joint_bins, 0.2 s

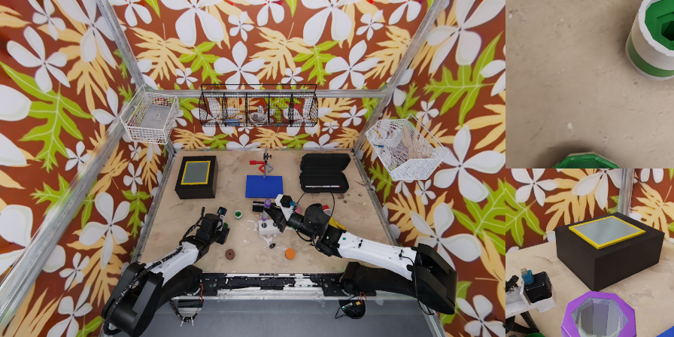R joints 52 66 30 31 -5 -1, 224 12 233, 53 84 -11, 85 -53 0, 19. L joints -23 60 11 0 0 0, 233 208 14, 60 -25 -76, -38 -92 0, 52. Camera -125 60 896, 63 1 -78, 0 -100 -1

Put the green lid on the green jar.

88 121 135 104 80 103 16 129 127 128 127 128 128 107
